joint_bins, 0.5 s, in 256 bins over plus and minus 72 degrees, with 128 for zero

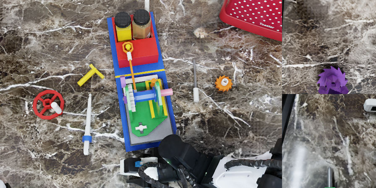R joints 61 95 20 37 -24 -19, 106 26 13, -1 82 -57, 100 1 -1, 36. L joints 20 127 105 -37 8 16, 526 461 82, 51 2 -86, 2 -100 -1, 45. Camera 1 -2 853, 36 1 -93, 0 -100 -1

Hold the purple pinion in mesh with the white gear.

128 128 128 128 128 128 99 128 128 129 127 128 128 125
